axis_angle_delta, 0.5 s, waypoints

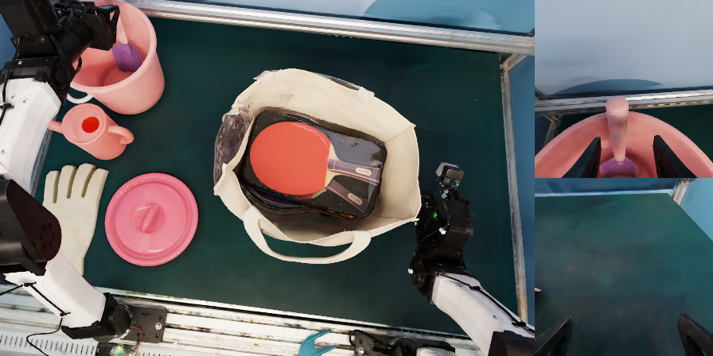R 368 -334 58, 85 -16 -49, -16 -99 3, 97. L 609 387 218, 90 -8 -43, -9 -100 1, 49. Camera 150 7 803, 25 2 -97, 11 -99 1

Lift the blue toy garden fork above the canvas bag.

right position: 0.0 0.0 0.0; rotation: 0.20 -0.89 -0.42 0.1
left position: -1.0 0.3 2.0; rotation: 0.70 -0.21 0.68 0.3; gripper: 5.0
